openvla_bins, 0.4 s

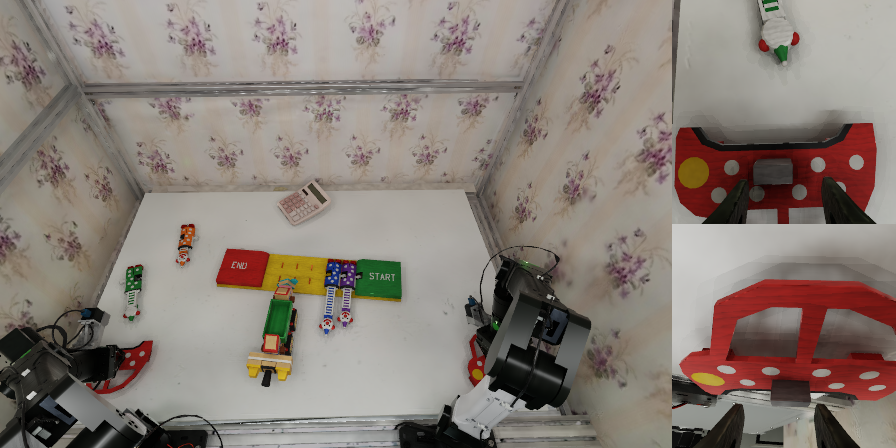R 378 309 820, 12 88 46, 91 -28 29, 51. L -518 306 818, -1 19 98, 100 -4 2, 52. Camera 878, 1 -65 -76

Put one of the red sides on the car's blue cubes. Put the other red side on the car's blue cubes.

128 132 131 129 128 129 141 127 129 133 130 127 129 142
